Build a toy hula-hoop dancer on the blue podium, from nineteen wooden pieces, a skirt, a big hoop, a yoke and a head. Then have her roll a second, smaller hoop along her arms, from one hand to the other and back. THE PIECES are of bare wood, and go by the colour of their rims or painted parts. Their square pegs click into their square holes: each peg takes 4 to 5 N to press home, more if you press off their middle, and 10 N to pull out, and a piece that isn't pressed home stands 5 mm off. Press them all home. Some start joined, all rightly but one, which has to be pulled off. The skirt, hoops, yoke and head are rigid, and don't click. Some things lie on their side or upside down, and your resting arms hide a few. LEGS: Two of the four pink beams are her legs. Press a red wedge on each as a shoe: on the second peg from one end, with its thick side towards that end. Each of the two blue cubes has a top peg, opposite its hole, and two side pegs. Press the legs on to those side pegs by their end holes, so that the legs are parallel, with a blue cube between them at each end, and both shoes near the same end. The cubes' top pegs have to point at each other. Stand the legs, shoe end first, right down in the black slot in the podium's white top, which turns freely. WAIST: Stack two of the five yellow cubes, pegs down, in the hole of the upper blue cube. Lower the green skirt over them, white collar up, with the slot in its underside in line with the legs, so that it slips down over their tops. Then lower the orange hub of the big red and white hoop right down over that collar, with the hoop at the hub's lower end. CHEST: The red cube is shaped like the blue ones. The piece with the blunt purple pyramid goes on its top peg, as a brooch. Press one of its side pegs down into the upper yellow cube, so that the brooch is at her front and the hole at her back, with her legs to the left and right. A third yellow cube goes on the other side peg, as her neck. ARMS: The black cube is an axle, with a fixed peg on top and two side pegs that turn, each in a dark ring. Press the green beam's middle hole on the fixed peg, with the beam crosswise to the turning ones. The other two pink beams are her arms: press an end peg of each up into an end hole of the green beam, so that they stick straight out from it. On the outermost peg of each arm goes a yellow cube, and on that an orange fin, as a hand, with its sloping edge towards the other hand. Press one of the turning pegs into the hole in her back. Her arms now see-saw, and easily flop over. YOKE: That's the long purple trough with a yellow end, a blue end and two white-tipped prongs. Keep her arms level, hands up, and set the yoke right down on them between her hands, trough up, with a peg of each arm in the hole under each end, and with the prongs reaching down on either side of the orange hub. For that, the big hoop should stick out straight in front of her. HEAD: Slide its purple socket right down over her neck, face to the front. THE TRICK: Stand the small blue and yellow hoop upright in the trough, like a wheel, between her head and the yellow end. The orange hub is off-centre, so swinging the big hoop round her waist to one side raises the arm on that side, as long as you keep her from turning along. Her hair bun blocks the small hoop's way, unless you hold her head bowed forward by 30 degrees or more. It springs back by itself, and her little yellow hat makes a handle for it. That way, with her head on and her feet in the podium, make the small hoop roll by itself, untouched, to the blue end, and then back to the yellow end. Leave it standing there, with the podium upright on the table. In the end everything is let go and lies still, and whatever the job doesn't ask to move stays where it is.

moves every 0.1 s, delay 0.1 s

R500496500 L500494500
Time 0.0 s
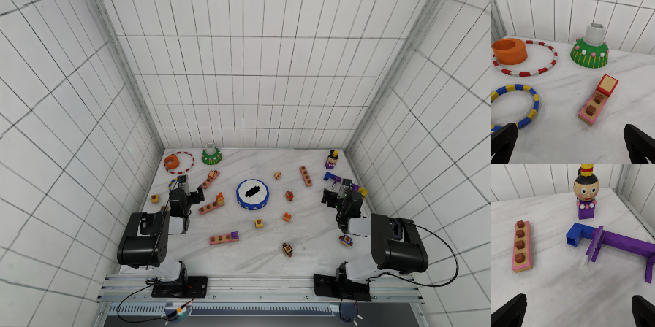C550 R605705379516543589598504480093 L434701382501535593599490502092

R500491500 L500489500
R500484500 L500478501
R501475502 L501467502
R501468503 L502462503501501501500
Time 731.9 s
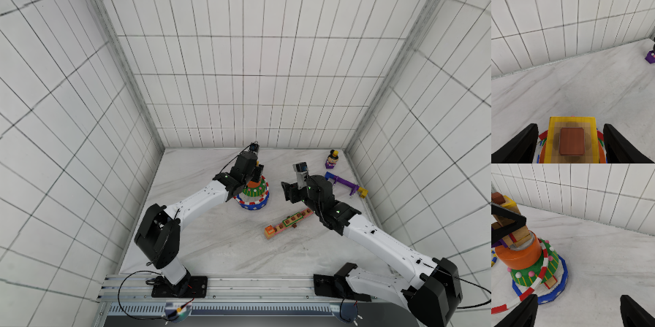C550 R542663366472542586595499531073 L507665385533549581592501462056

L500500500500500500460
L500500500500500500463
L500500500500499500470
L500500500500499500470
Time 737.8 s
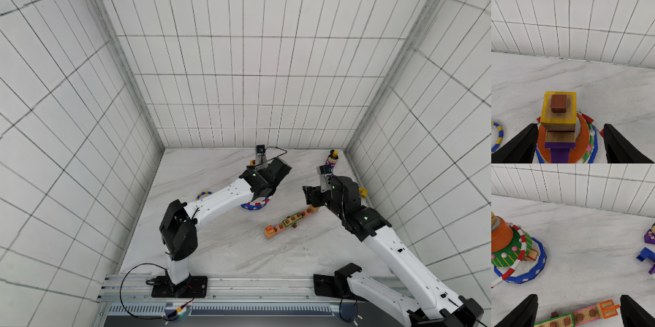C550 R562661358483551584598500519073 L510659379491549587599499510056

L491501496
L491501496498501503500
L491501496498500503500
L491501496498500503500
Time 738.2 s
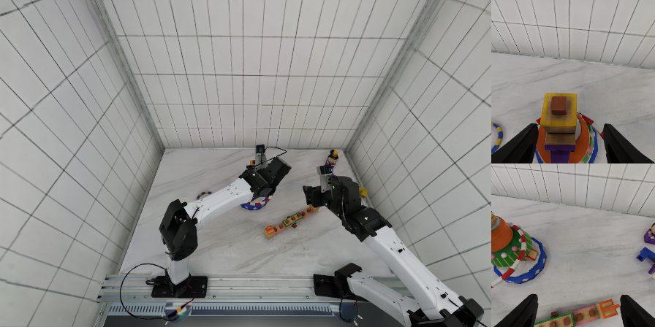C550 R562661358483551584598500519073 L510659379491549587599499510056

L491501496498500502500
L491501496498500502500
L491501496498500502500
L490501496498500502500
L491501496498500502500
L491501495498501502500
L492501495498501502500
L493500495
L493500495
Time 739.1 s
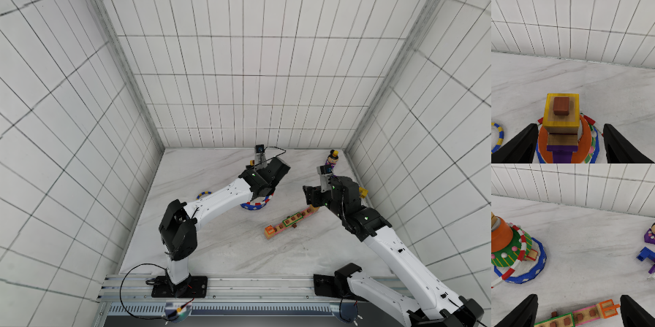C550 R562661358483551584598500519073 L510660379491549586599500511056

L493500495
L490506498498500504500
L487512501498500505500
L486515508498500505500
L488514512498500504500
L493509513
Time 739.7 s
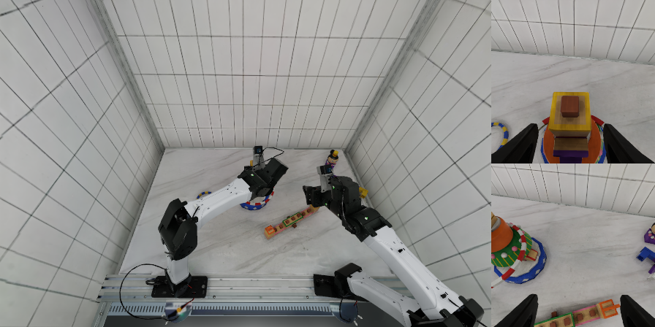C550 R562661358483551584598500519073 L507663381489550586599503512056

L497510510
L500513508498502502500
L501516507498502502500
L500518508497502503500
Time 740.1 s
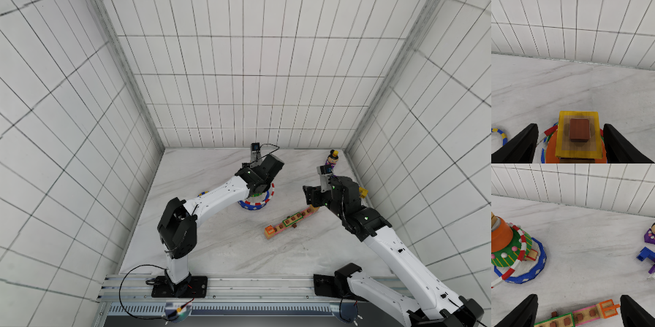C550 R562661358483551584598500519073 L505662384489549586599501512056

L500517505497502503500
L499516503497501503500
L500514500497501503500
L501510501498501502500
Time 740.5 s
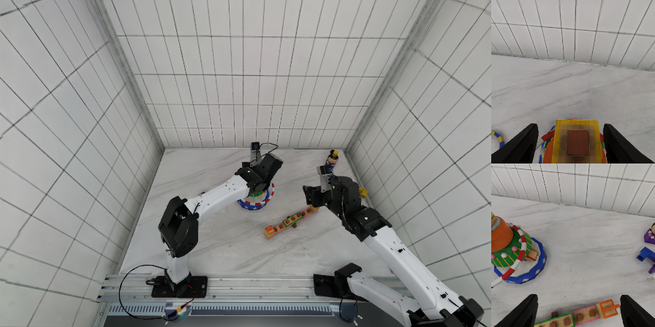C550 R562661358483551584598500519073 L506663386489549586599501512056

L502506502499501500500
L502506502
L501506501
L501507501
L500507501
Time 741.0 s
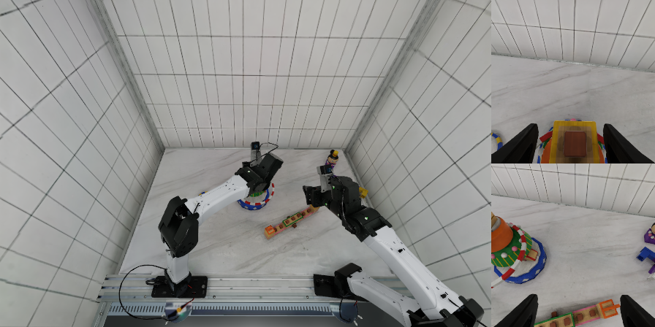C550 R562661358483551584598500519073 L506663386490549587599500511056

L500507501
L500507501
L500507500
L500507500
L500507501
L500507500
L500507501
L500507501
L500507501
L500512501497500503500
L500515501496501504500
L499517501496501505500
L499513500497501504500
L498510499497501503500
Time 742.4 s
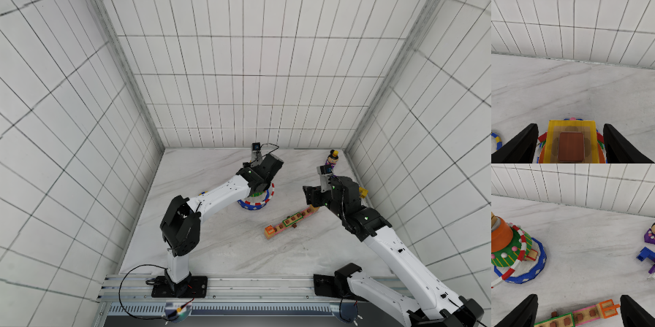C550 R562661358483551584598500519073 L506665387490550586599501511056

L499503498499500501500
L501497497500500500500
L501498497
L500498497
L500498497
L501498497
L500498497
L500498497
L500498497
L500498497
L500498497
L500498497
L500498498
L499497499
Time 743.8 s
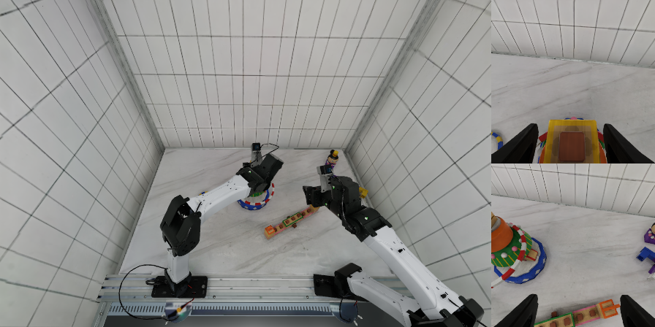C550 R562661358483551584598500519073 L506665387489550586599502511056

L499497499
L499497499
L498497500501499499460
L497497501501499499460
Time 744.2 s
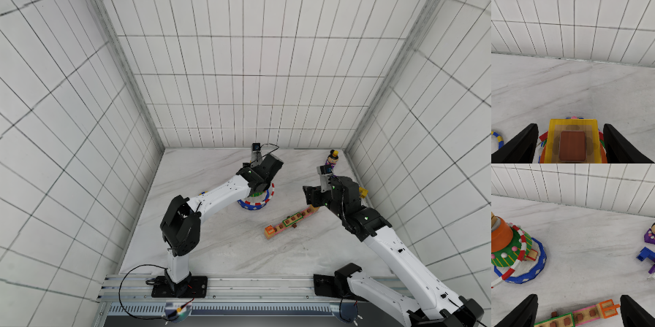C550 R562661358483551584598500519073 L506665387489550586599502511047

L497497501501499500463
L498497500501500500470
L499497499501500500470
L498497499501500500470
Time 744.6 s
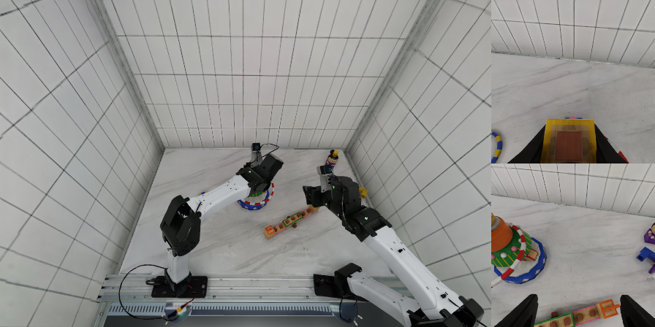C550 R562661358483551584598500519073 L506665387490550586599501511031

L498497499
L498497499
L498497499
L498497499
L498497499
L498497499
L498497499
L498497500
L499497500
L499497500
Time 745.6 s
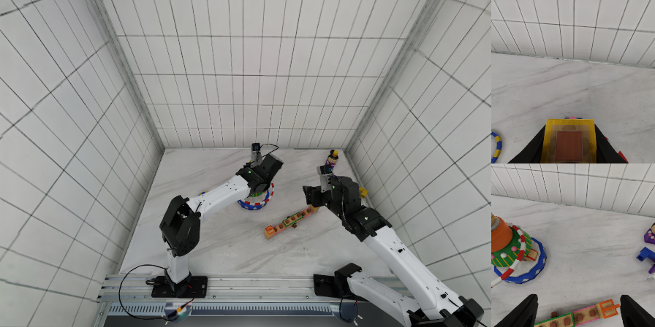C550 R562661358483551584598500519073 L506665387490550586599501511031

L500498499500497501490
L501498498500494500490
L500498499500490500490
L498498501500486501490
L498498502501483502490
L496498501502482501490
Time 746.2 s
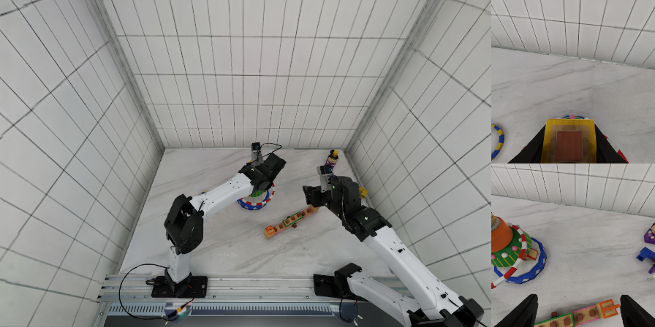C550 R562661358483551584598500519073 L506665387484552584598501518031

L495497499503482501490
L495497498503483501490
L495497498503484501490
L495497498503485501490
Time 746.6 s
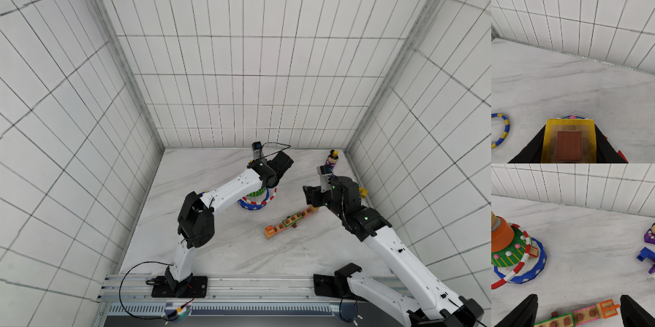C550 R562661358483551584598500519073 L506665387472552581595502531031

L495497498503486501490
L495497498503488502490
L495497498504490502490
L496497497504492502490
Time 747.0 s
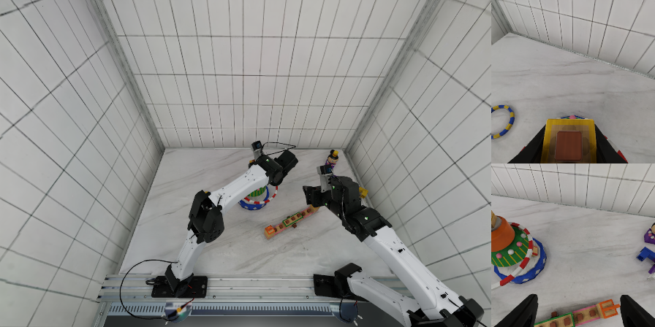C550 R562661358483551584598500519073 L506665388464553577591502541031

L497497498504494502490
L498497499503496503490
L498497500503497503490
L499497500503497504490
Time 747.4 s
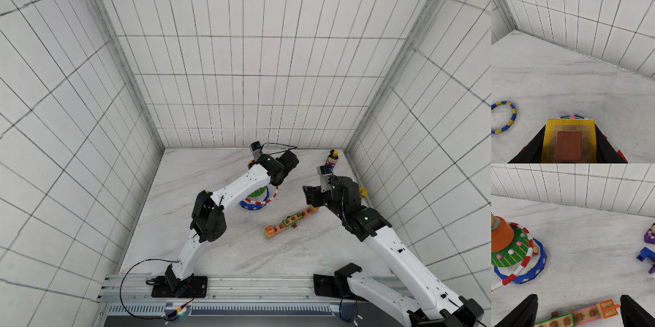C550 R562661358483551584598500519073 L505665387462553576589501545031

L499497500503498504490
L499497500503498504490
L499497500503498504490
L499497500503498504490
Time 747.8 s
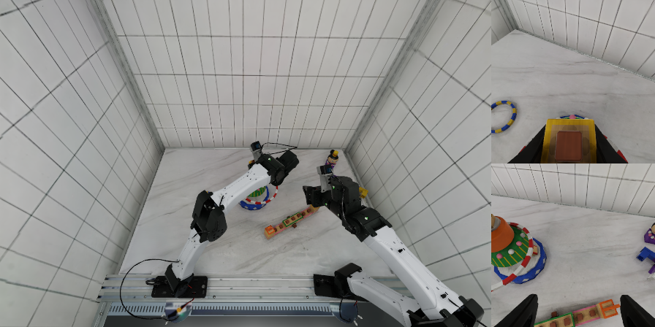C550 R562661358483551584598500519073 L505665387462553575589500545031

L499497500503498504490
L499497500503498504490
L499497500503498504490
L499497501503498503490
L498497501503499503490
L498497501
